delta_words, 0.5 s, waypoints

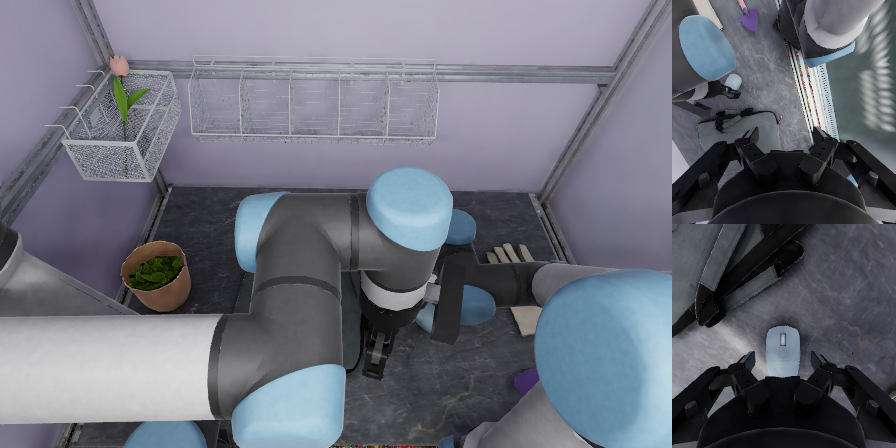R 223 825 450, -1 100 0, 69 0 73, 85. L 79 542 241, 2 100 0, -28 1 -96, 85. Camera 862, 2 77 64, 100 -3 0

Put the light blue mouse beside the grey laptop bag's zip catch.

R down 9 near 3 tipaway 0 open 1
